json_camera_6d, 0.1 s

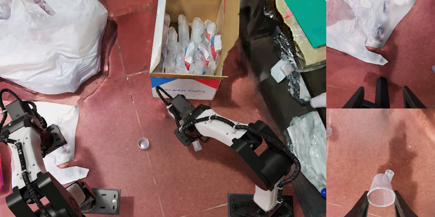R 90 92 1105, -4 26 96, 78 -59 19, 36. L -354 122 1004, 0 29 96, 84 -52 16, 55. Camera 1211, 0 -30 -96
{"right": {"position": [0.090, 0.092, 1.105], "rotation": [-0.622, -0.762, 0.180, 0.782, -0.593, 0.193], "gripper": 0.036}, "left": {"position": [-0.354, 0.122, 1.004], "rotation": [-0.544, -0.804, 0.239, 0.839, -0.521, 0.156], "gripper": 0.055}}

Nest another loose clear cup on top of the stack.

{"right": {"position": [0.023, 0.101, 1.095], "rotation": [-0.733, -0.656, 0.181, 0.680, -0.699, 0.220], "gripper": 0.034}, "left": {"position": [-0.354, 0.122, 1.004], "rotation": [-0.545, -0.804, 0.239, 0.839, -0.522, 0.156], "gripper": 0.054}}
